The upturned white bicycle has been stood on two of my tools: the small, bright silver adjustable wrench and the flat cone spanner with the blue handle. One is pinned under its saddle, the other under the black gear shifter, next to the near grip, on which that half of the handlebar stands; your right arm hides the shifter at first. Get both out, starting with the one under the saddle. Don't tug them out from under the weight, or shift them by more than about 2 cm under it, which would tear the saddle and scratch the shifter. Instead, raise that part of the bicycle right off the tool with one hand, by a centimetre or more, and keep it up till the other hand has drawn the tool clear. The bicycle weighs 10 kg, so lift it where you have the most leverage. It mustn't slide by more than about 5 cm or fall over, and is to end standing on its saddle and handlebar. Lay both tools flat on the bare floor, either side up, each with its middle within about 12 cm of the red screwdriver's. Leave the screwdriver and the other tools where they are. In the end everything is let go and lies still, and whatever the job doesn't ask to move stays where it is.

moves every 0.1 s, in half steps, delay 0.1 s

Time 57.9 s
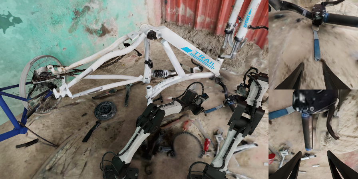C545 R639712392508600506600492504066 L588731414576560524529502404048

R468544469481500518500 L522476493496504488500
R468542472482500519500 L523470494497502486500
R470542473483500518500 L523470494499502487500
R468542472483500518500 L523470494499502487500
R468542472482500519500 L523470494499504487500
R468542469482500519500 L523470494499504487500
R468542469482500519500 L523470494499504487500
R468542469482500519500 L523470494499502487500
R466542468482500519500 L523470494499504487500
R466542468482500519500 L523470494499504487500
R472536474483500518500 L522470496499504487500
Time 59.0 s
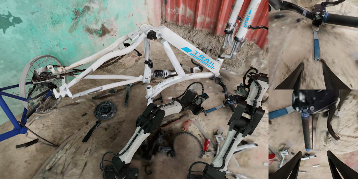C545 R638713392507600505600493504066 L588731414576560524529502404048

R474530478487500516500 L522470496499504487500
R474528478487500516500 L523470494499504487500
R474528478487500516500 L523470494499504487500
R474528478487500516500 L523470494499504487500
R474528478487500516500 L521470494499504487500
R474528478487500516500 L523470494499504487500
R474528478486500514500 L522472493501504488500
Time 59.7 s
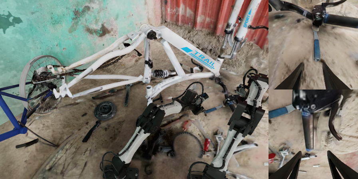C545 R638713391506600504600494504066 L588730414576560524530501404048

R479524481487500513500 L519474493499504490500
R486520486491500511500 L517478492499504490500
R489516491493500507500 L517478492499504490500
R492512494497500505500 L517478492499504490500
